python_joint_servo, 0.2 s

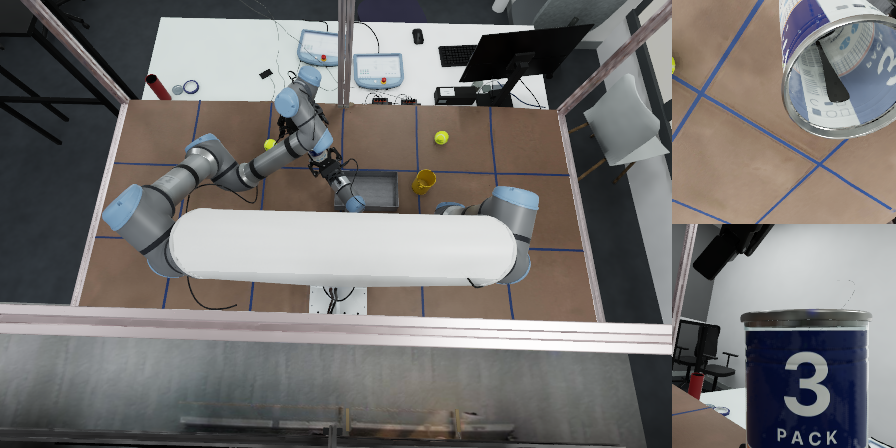R joints 19 -40 70 2 50 5, 541 105 309, 83 55 0, 54 -82 21, 73. L joints -56 -159 -95 -14 -121 28, 490 209 426, -31 35 -88, -81 -59 5, 87. Camera -176 5 1581, 29 1 -96, 2 -100 0
right.servo_j([0.330, -0.692, 1.215, 0.028, 0.874, 0.079])
right.gripper.move(0.073)
left.servo_j([-0.980, -2.779, -1.649, -0.250, -2.108, 0.487])
left.gripper.move(0.087)

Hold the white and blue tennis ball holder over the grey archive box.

right.servo_j([0.348, -0.982, 1.507, 0.009, 0.960, 0.686])
right.gripper.move(0.032)
left.servo_j([-0.912, -2.524, -1.971, -0.787, -2.320, 0.058])
left.gripper.move(0.088)
